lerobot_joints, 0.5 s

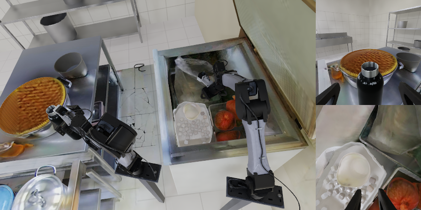R joints 19 137 103 -36 -23 -24, 476 -14 159, 16 48 -86, 74 -64 -22, 27. L joints 70 76 18 63 -1 -1, 123 608 381, 32 94 7, 95 -32 0, 91. Camera -203 -19 1044, 53 24 -81, 21 -97 -14
{"right_j1.pos": 19.1, "right_j2.pos": 136.9, "right_j3.pos": 103.1, "right_j4.pos": -36.4, "right_j5.pos": -23.1, "right_j6.pos": -23.7, "right_grip.pos": 30, "left_j1.pos": 70.2, "left_j2.pos": 76.4, "left_j3.pos": 18.0, "left_j4.pos": 63.3, "left_j5.pos": -1.3, "left_j6.pos": -0.7, "left_grip.pos": 99}

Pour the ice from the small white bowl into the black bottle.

{"right_j1.pos": 18.8, "right_j2.pos": 134.5, "right_j3.pos": 103.1, "right_j4.pos": -37.5, "right_j5.pos": -22.7, "right_j6.pos": -24.7, "right_grip.pos": 31, "left_j1.pos": 70.2, "left_j2.pos": 76.3, "left_j3.pos": 18.0, "left_j4.pos": 63.0, "left_j5.pos": -1.3, "left_j6.pos": -0.7, "left_grip.pos": 100}
